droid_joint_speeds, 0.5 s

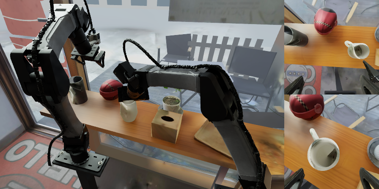R joints 68 127 115 -42 28 35, 285 179 164, 63 29 -72, 41 -91 -1, 93. L joints 13 77 98 -84 5 12, 274 358 319, 46 2 -89, 0 -100 -2, 93. Camera -329 -40 597, 81 23 -54, 27 -96 0

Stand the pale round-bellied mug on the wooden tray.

[0.02, 0.12, 0.16, -0.03, 0.01, -0.01, 0.00, 0.00, 0.00, 0.00, 0.00, 0.00, 0.00, 0.00]
